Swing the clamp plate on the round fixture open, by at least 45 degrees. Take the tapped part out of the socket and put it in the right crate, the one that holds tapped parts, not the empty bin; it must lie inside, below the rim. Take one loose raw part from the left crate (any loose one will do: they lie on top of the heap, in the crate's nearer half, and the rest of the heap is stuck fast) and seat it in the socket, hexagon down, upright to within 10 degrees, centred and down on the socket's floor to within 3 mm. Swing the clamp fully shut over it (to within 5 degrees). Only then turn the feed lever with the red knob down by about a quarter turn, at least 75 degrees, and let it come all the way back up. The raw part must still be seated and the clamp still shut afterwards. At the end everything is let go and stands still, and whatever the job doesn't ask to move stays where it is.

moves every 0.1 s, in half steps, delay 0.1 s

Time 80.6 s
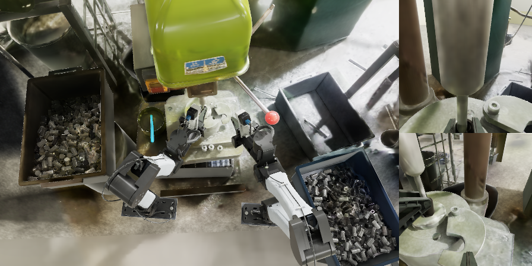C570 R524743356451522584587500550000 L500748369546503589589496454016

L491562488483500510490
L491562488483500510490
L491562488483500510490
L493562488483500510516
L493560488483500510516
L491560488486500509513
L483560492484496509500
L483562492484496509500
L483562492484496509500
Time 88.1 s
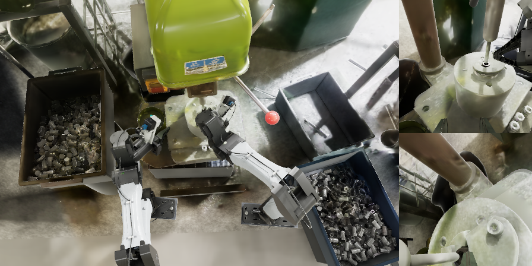C570 R504744366488552585581555478000 L467737347560528575579499438031

R544486424509464488500
R543502428506464483500
R541502427509460479500
R540504423510456476500
R529510437507462479500
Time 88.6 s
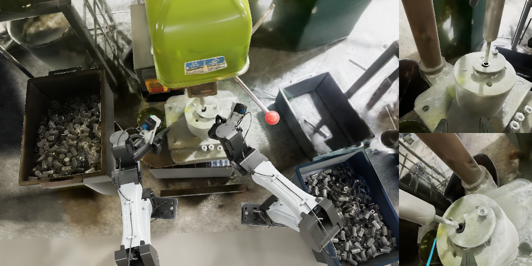C570 R513735353474545586585553498000 L467737347560528575579499438031

R523502438510460476500
R524500432511458470500
R518506447510466476500
R516484448514464476500
R519480443510462467500
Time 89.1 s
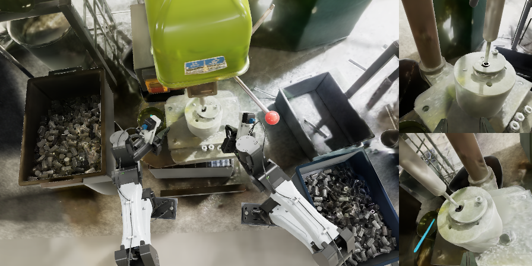C570 R519729342463541583589541519000 L467737347560528575579499438031

R526440432512460464522
R526388432522460468522
R535366438523466470540
R545372441521472472540
R560384452515486473533
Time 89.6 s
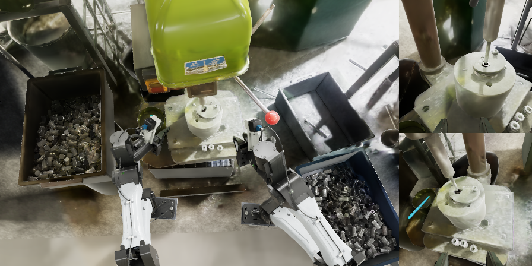C570 R529715329460548578592519535044 L467737347560528575579499438031

R569392460512496474514
R570412481509508478500
R566432499505516481500
R549460509499516487500
R530478513498510491500
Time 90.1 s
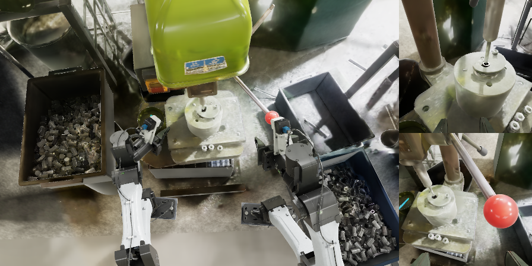C570 R546694323477549584597503525067 L467737347560528575579499438031

R516490510499504496500
R511494507499502498500
R507494504498502500500
R505496503498502500500
R507496504498502500500
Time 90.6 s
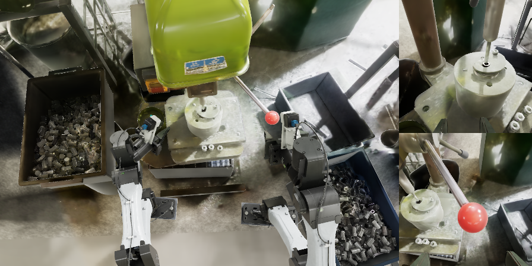C570 R551691325485550585599500517067 L467737347560528575579499438031

R511498505498504500500
R507498504
hold
R494502501
R492502500
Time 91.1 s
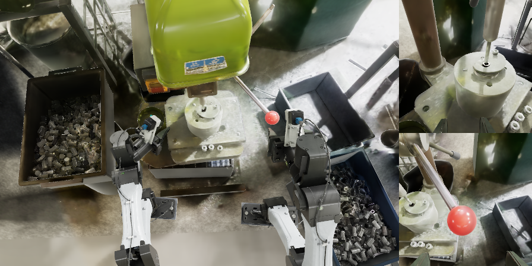C570 R554690326490551586599499512067 L467737347560528575579499438031

R492504500
R492504498
R492504498
R492504498
R494504499
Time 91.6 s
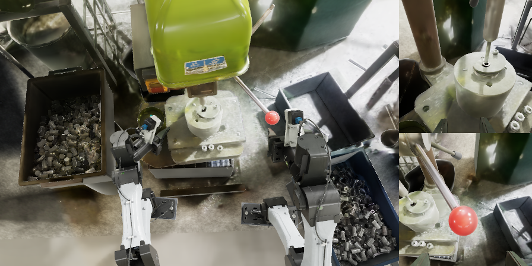C570 R554690326489551585599500513067 L467737347560528575579499438031

R498504500
R500504500
R500504500
R500504500
R500504500
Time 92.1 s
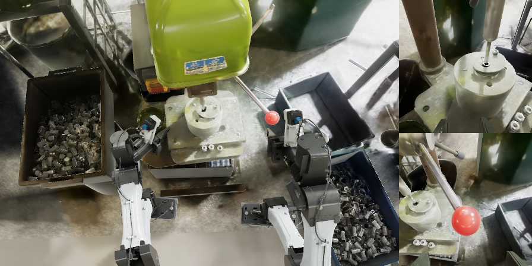C570 R553690326487551585599500515067 L467737347560528575579499438031

R500504500
R500504500
R502504500
R502504500
R502504500
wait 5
R495514523
R491528547
R488538561
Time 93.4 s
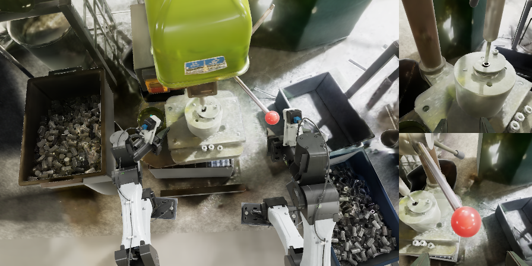C570 R553691328487551585599500515067 L467737347560528575579499438031

R490542561
R491538555
R493532548
R495518530498502501494
R498508516500502502494
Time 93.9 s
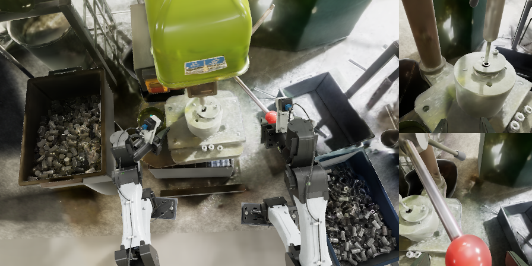C570 R551698338486551585599500516066 L467737347560528575579499438031

R500502508500502500488
R501500506500502500488
R501500506500502500488
R501500506500502500488
R501498506500502500488
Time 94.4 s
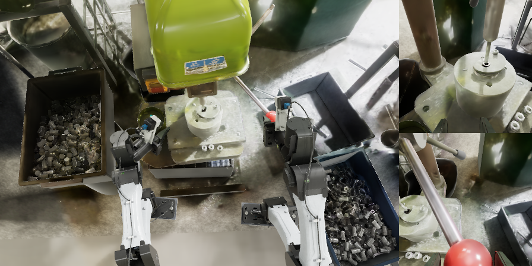C570 R551699339487552585599500516045 L467737347560528575579499438031

R499500504500502500488
R501500504500502500488
R501500504500502500494
R501500504500502500494
R500528510506502501494
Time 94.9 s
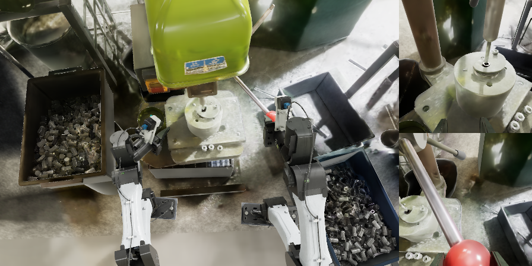C570 R550699339487551585599500516041 L467737347560528575579499438031

R498558518514502503504
R498560518510502502500
R496572526508500502500
R496580534510500502500
R497570532509500504500
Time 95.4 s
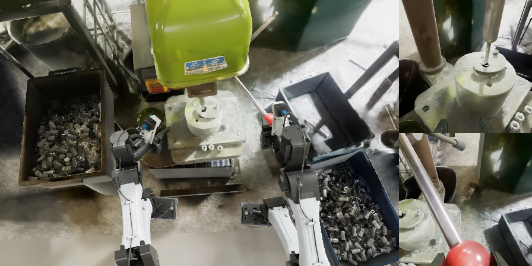C570 R550709342486543589599499515041 L467737347560528575579499438031

R496562536511500505500
R493558539516500504500
R494550536514500503500
R495546540516500504500
R493548548516500504500
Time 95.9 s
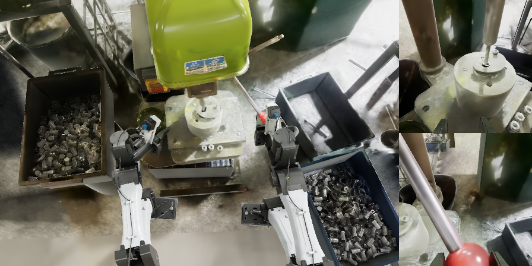C570 R549723350486534593599499515041 L467737347560528575579499438031

R494544544512500503500
R495540548512500503500
R493542556514500503500
R493534550512500503500
R494532554512500503500
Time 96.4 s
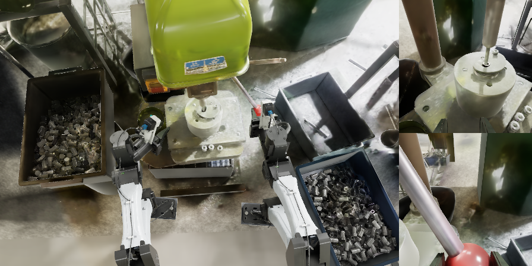C570 R547733362486522597599499515041 L467737347560528575579499438031

R492532560514498503500
R493530556510498502500
R492524560508498502500
R490520561508498502500
R489520563508498502500
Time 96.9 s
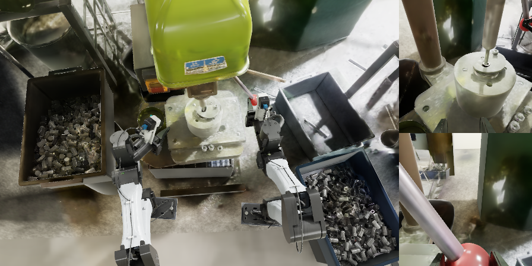C570 R545738375486510599599500514041 L467737347560528575579499438031

R494516544
R495512538500498502500
R495510538
R495510540498498501500
R496510536500498500500
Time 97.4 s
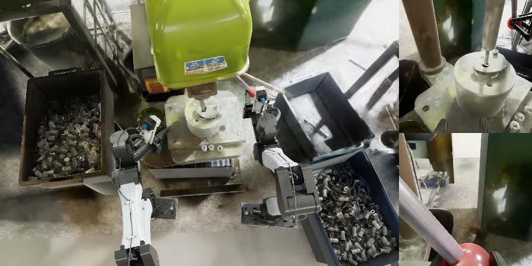C570 R544739383486504599599500514041 L467737347560528575579499438031

R497510530
R498510528
R498510528496496499500
R498510528498496500500
R496512528
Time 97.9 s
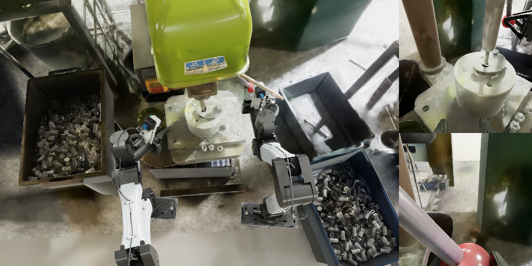C570 R543739387486501599599500514041 L467737347560528575579499438031

R495512519
R497512514
R497512512
R499512512
R499512512
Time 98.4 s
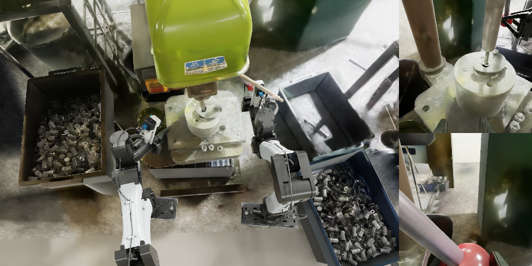C570 R543739389487500599599500513041 L467737347560528575579499438031

R498512508
R497510503
R499512504
R500510502
R502510472492496500500
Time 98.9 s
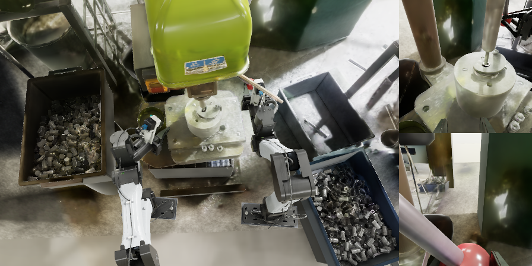C570 R543739390486500599599500514041 L467737347560528575579499438031

R507510442488496499500
R509508436488496499500
R509504424486498499500
R511498416484498496500
R512494414486498497500
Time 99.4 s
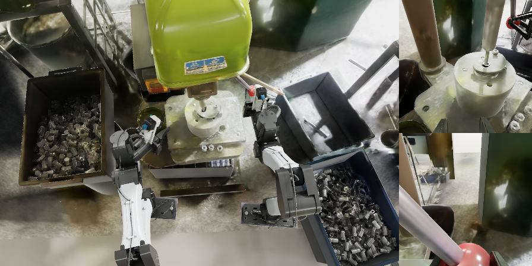C570 R544739382486510599599501514041 L467737347560528575579499438031

R512484414489498495500
R512476414489498495500
R510472420491498496500
R511458416489498495500
R512446412485498494500
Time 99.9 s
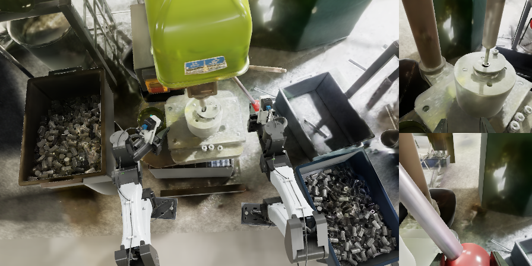C570 R546735365486523596599502514041 L467737347560528575579499438031

R514426411485498492500
R513416419487498493500
R510406428487498493500
R511396435487498493500
R510394449492498492500
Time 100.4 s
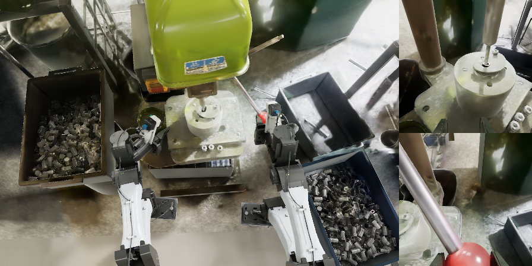C570 R549721348486542590599503514041 L467737347560528575579499438031

R507396461494498492500
R504408472497498493500
R505412477501496494500
R506428485509498496500
R502442490515496497500
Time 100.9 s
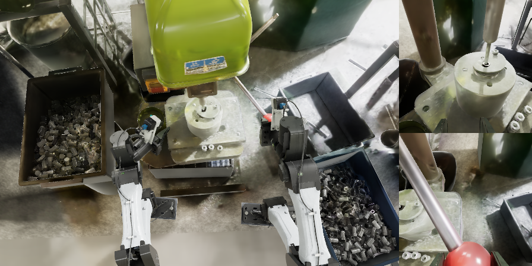C570 R550708342488556582599502513041 L467737347560528575579499438031

R502454492517496496525
R501456494517496496525
R501460494515496497515
R501464494515498497500
R501470494513498499500
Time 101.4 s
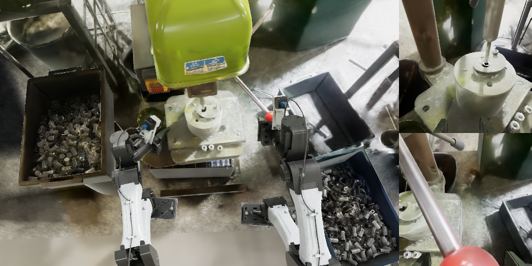C570 R550705341487554583599501514065 L467737347560528575579499438031

R501480494509498498500
R503474476
R508468459
R509460443
R510456439500502502500
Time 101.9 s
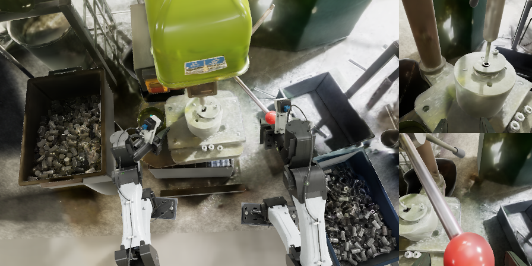C570 R551699337487551585599499515065 L467737347560528575579499438031

R510458439
R510460441498502501500
R507476463
R503492486
R500508498
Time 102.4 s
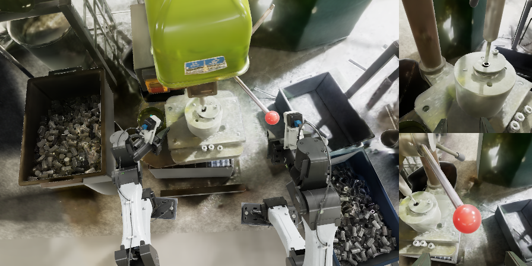C570 R553689324487549586599499515065 L467737347560528575579499438031

R500512500494500501500
R500512500494502501500
R500512500494500501500
R501510502
R500508502
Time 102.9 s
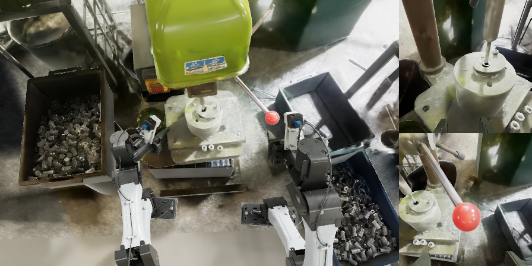C570 R553689324487550586599499515065 L467737347560528575579499438031

R498506501
R497506503
R497504503
hold
hold
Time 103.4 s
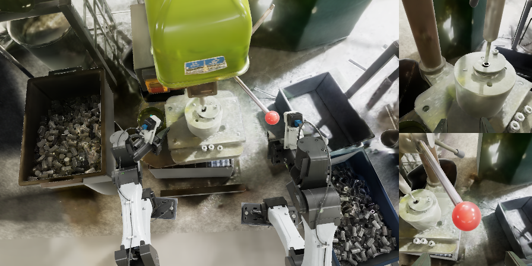C570 R553690324487551585599500515065 L467737347560528575579499438031

hold
hold
hold
hold
hold
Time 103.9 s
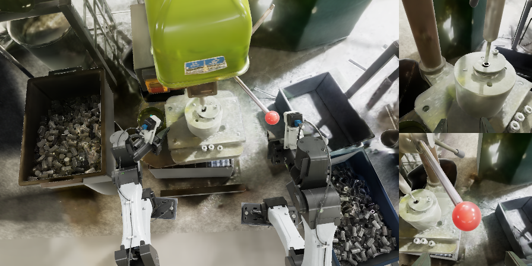C570 R553690324487551585599500515065 L467737347560528575579499438031

hold
hold
hold
hold
hold
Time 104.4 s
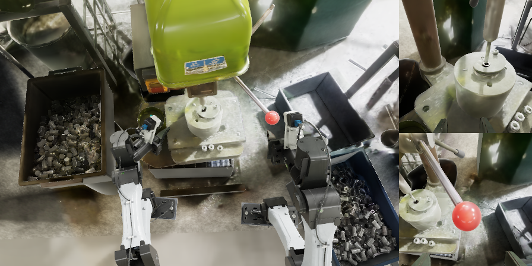C570 R553690324487551585599500515065 L467737347560528575579499438031

hold
hold
hold
hold
hold
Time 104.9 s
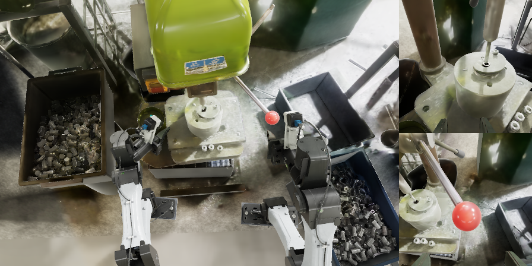C570 R553690324487551585599500515065 L467737347560528575579499438031

done
